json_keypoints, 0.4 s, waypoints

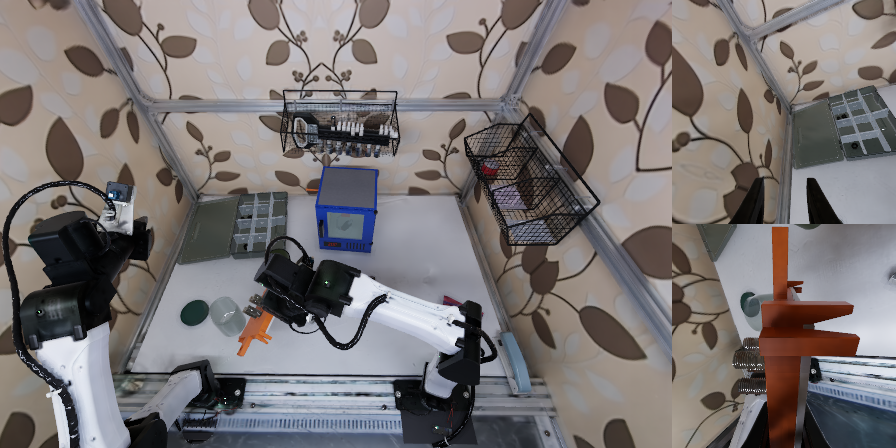R 133 94 265, 18 55 -81, -26 -77 -58, 18. L 246 368 444, 90 24 -36, 9 -92 -38, 29. Camera -127 -61 895, 63 2 -78, 1 -100 -2
{"right": {"points": [111.7, 27.9, 362.7, 138.4, 109.0, 276.2, 128.4, 79.3, 253.9]}, "left": {"points": [137.4, 339.3, 486.3, 248.1, 345.3, 434.2, 243.6, 390.7, 453.0]}}

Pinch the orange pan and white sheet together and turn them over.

{"right": {"points": [102.3, -1.3, 372.2, 134.1, 94.7, 306.8, 129.8, 83.2, 290.9]}, "left": {"points": [137.5, 339.6, 486.2, 248.2, 345.2, 433.9, 243.7, 390.9, 452.9]}}
